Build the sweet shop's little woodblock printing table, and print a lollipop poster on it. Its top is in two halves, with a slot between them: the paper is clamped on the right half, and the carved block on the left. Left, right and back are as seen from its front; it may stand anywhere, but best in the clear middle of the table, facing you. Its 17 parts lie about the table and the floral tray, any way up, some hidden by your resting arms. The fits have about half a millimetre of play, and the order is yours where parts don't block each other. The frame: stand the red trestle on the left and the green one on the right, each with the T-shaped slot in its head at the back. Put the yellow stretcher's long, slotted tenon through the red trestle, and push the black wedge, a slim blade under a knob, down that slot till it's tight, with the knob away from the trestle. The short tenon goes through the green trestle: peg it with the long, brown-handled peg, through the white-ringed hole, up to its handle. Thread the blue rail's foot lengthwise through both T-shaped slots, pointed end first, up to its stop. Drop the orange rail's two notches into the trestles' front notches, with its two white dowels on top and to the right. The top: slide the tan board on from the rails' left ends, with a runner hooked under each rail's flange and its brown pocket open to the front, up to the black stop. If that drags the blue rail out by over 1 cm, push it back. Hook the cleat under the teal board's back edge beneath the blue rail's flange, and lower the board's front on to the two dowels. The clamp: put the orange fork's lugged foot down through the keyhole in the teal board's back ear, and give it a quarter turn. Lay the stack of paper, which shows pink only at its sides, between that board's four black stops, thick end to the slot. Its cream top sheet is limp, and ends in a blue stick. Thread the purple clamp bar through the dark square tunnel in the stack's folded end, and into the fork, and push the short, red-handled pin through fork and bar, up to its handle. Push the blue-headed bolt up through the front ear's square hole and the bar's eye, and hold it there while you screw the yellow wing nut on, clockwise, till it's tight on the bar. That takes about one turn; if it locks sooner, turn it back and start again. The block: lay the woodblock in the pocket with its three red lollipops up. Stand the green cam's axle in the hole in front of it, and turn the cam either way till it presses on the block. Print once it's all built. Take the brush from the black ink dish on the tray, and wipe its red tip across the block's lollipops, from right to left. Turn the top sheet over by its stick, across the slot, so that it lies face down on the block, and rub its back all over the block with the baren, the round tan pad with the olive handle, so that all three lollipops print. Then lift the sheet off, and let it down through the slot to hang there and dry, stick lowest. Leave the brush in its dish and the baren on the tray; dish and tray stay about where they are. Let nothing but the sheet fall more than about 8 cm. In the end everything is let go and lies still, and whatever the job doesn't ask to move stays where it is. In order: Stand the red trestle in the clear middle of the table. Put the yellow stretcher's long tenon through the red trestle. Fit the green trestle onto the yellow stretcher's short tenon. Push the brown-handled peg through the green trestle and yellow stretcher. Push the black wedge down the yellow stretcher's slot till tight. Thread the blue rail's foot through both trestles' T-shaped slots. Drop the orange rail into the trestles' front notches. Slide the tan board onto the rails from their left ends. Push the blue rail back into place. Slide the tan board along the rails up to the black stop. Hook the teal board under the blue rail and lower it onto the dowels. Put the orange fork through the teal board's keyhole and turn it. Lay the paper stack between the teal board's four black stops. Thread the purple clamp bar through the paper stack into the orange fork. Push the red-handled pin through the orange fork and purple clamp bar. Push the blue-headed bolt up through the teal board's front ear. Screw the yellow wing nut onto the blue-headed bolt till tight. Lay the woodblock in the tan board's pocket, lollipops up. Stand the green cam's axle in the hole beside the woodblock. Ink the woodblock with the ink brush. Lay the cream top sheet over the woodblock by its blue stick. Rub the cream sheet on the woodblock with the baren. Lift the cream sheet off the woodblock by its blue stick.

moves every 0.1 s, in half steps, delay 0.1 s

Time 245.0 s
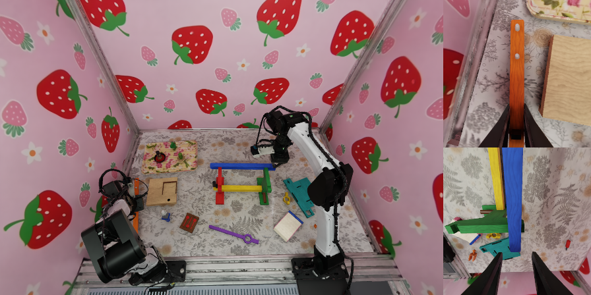C550 R559679376497600501502499600048 L402713346486587547597502524020

R501500496 L499478502
R501500496 L499482502
R501500496 L496480505
R501500496 L495478506
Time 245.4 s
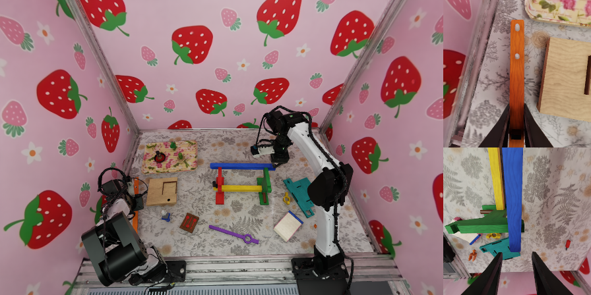C550 R559679376497600501502499600048 L403713345487588546597501524020

R502500494 L494478508506500502490
R501500496 L494482508506500502490
R501500496 L496490505
R501500496
